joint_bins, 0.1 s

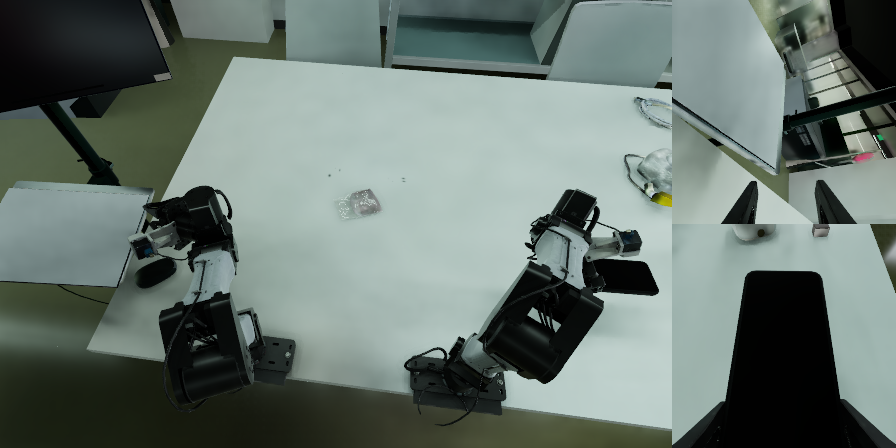R joints -31 78 51 -30 40 44, 221 -486 149, 3 -76 -65, -100 -5 2, 78. L joints 24 58 22 22 -51 -80, 211 468 209, 24 96 -15, 40 4 92, 42. Camera -196 4 858, 55 8 -83, 13 -99 -1

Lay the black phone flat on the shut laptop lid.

133 119 120 131 123 119 100 124 123 125 126 133 136 226
